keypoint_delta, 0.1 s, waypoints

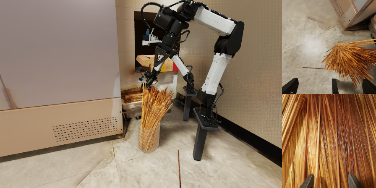R 12 439 1272, -66 71 -26, -37 0 93, 50. L 76 76 630, -45 89 8, 18 0 98, 94. Camera 681, 0 35 94, 100 0 0

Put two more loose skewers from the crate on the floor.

R502519497505500493501502501 L500500500
